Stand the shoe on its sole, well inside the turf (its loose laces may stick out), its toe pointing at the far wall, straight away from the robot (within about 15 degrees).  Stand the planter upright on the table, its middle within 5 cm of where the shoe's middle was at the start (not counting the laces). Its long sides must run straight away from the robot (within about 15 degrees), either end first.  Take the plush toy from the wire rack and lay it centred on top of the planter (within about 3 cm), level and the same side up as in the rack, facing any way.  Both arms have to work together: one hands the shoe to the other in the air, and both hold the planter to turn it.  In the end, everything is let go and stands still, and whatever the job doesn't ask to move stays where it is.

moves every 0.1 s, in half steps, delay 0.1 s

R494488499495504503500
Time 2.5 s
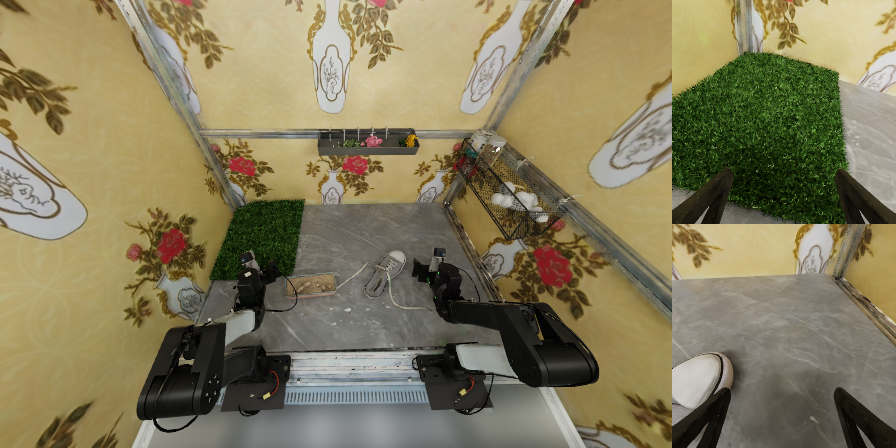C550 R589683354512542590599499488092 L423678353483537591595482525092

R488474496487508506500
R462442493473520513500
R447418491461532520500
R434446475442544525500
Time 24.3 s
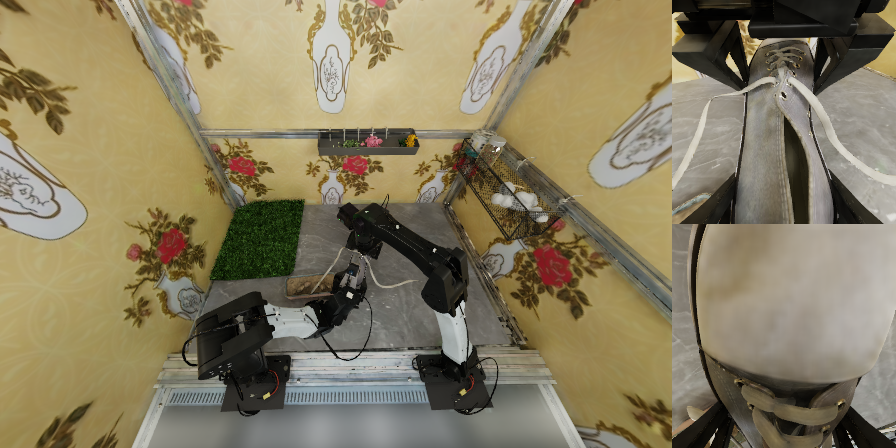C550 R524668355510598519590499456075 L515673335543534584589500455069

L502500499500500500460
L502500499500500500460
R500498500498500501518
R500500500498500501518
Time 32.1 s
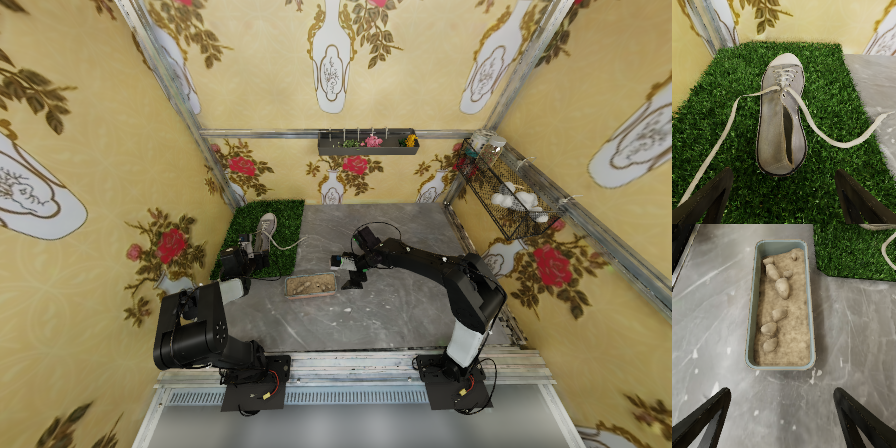C550 R500681336434575493490501599091 L414680367497552585600497506091

L531524426455432455500
L522522427452424455500
L514508429455418455500
L513500428456416457500
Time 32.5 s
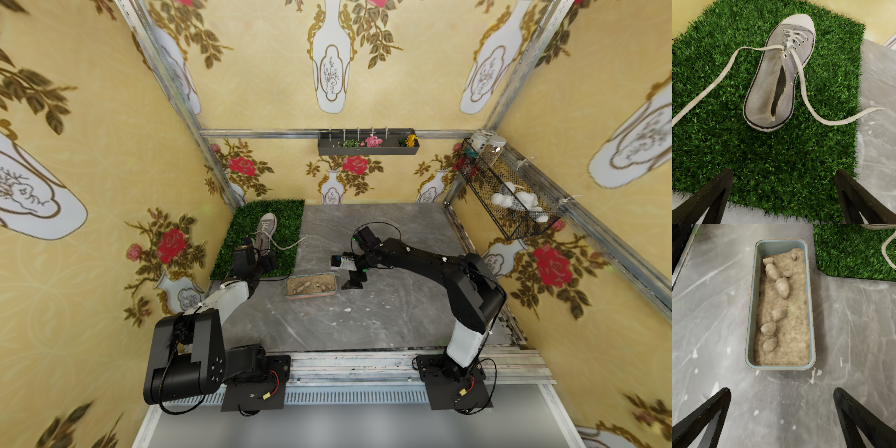C550 R500681336434575493490501599091 L423682357489572569591479536091

L517502423456414457500
L519504419454414458500
L522506415454414461500
L522510412451416460500
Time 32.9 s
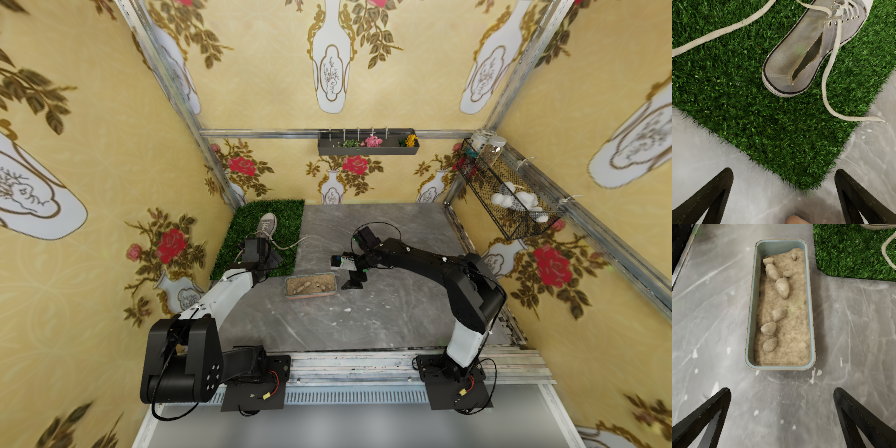C550 R500681336434575493490501599091 L427681351486585552570472566091

L526512410449416461500
L529510408451418460500
L535504414453420459500
L539502413453424459500
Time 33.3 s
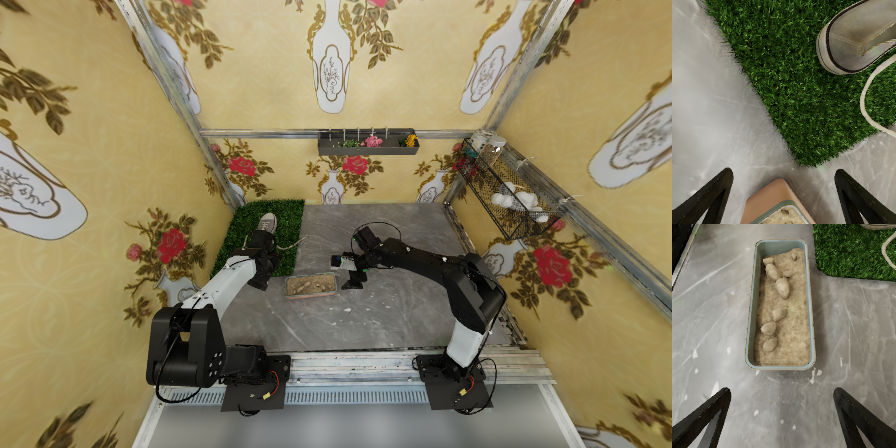C550 R500681336434575493490501599091 L432682342489595528535478591091

L536500422456432464500
L533498429461442468500
L524496442468456476500
L519494452475466483500
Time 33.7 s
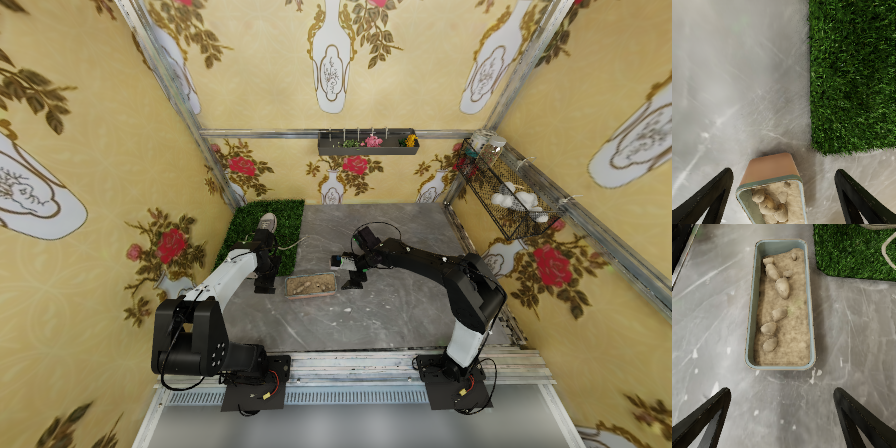C550 R500681336434575493490501599091 L437683334502599510504490599091

L509494466482478490500
L502494473485484495500
L498494478489490498500
L497494481490492499500
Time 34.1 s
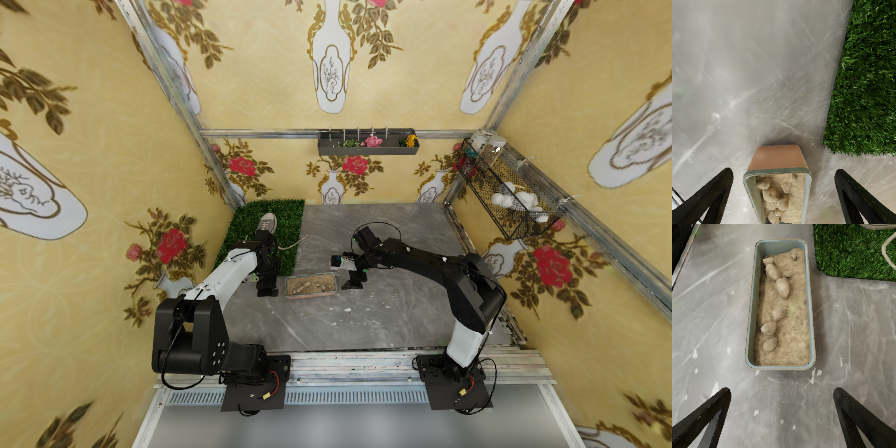C550 R500681336434575493490501599091 L439683331507600505494495600091

L495492482490494499500
L495492482491494501500
L495494484491496501500
L497498488494498502500
